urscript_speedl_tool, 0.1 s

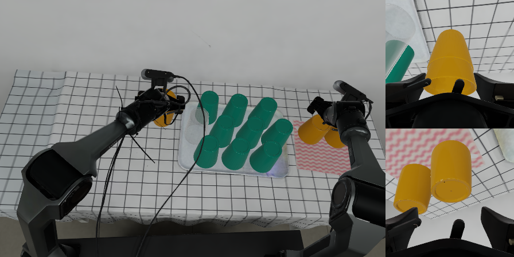R 493 700 415, 37 83 43, -77 1 64, 91. L -41 705 448, 5 83 55, -100 -1 10, 83. Camera 838, 7 89 45, 100 -8 0

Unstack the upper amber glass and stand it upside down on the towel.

speedl(in_tool([0.006, 0.000, 0.003, 0.00, 0.00, 0.00]), a=5) # right
rq_move(22) # right
speedl(in_tool([0.003, -0.004, 0.000, 0.00, 0.00, 0.00]), a=5) # left
rq_move(148) # left
